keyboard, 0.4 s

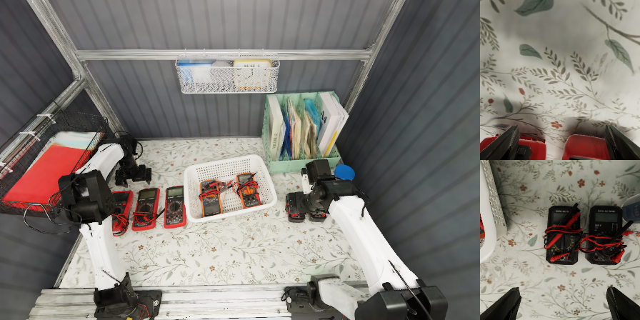R 226 650 320, 0 95 32, 100 -1 2, 85. L -468 759 484, -14 99 -3, 95 14 26, 84. Camera 798, 0 77 63, 100 0 0

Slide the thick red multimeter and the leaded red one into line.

-
